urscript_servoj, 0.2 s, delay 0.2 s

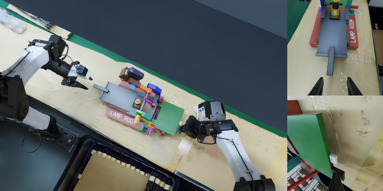R joints 33 108 70 -42 -35 36, 257 -105 59, -19 56 -81, -7 -83 -56, 0. L joints 17 91 57 -69 48 104, 243 329 110, 6 -75 -66, -99 -13 5, 42. Camera 64 -26 1053, 24 12 -96, 45 -89 0
servoj([0.5705, 1.8805, 1.2188, -0.7377, -0.6044, 0.6345]) # right
rq_move(255) # right
servoj([0.2928, 1.5891, 0.9866, -1.2056, 0.8302, 1.8196]) # left
rq_move(142) # left

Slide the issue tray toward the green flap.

servoj([0.5705, 1.8804, 1.2188, -0.7394, -0.6043, 0.6345]) # right
servoj([0.2662, 1.6411, 1.0137, -1.1524, 0.7706, 1.8562]) # left
rq_move(141) # left
